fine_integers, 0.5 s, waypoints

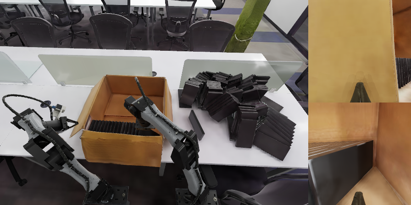R 297 31 182, 14 -14 -98, -5 -99 13, 0. L 311 439 182, 54 -57 -62, -1 -74 67, 0. Camera -88 -11 890, 63 2 -78, 4 -100 1
29718,3135,18175,29971,-642,2209,0,31138,43865,18195,23219,2508,6792,0

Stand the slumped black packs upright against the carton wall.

29598,602,10013,29547,-486,-222,0,31108,42767,18050,23383,2446,7040,0
